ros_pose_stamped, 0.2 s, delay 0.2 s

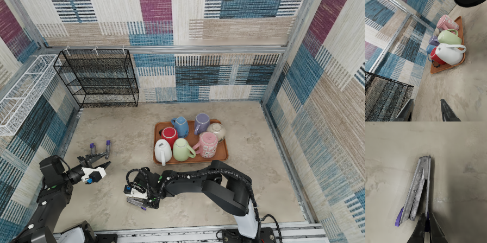R 159 101 15, 4 44 -90, 99 -11 -1, 6. L 275 249 180, 64 -75 -18, -49 -21 -84, 39. Camera -123 -58 883, 64 -1 -77, -3 -100 -2
right_pose: {position: {x: 0.1591, y: 0.1008, z: 0.0154}, orientation: {x: -0.727, y: -0.649, z: -0.166, w: 0.153}}
right_gripper: {position: 0.0057}
left_pose: {position: {x: 0.2749, y: 0.2494, z: 0.1795}, orientation: {x: -0.449, y: 0.625, z: -0.636, w: 0.053}}
left_gripper: {position: 0.0391}

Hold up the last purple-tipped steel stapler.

right_pose: {position: {x: 0.1614, y: 0.1056, z: 0.0376}, orientation: {x: -0.721, y: -0.645, z: -0.188, w: 0.167}}
right_gripper: {position: 0.0000}
left_pose: {position: {x: 0.2747, y: 0.2492, z: 0.1796}, orientation: {x: -0.449, y: 0.625, z: -0.636, w: 0.053}}
left_gripper: {position: 0.0398}
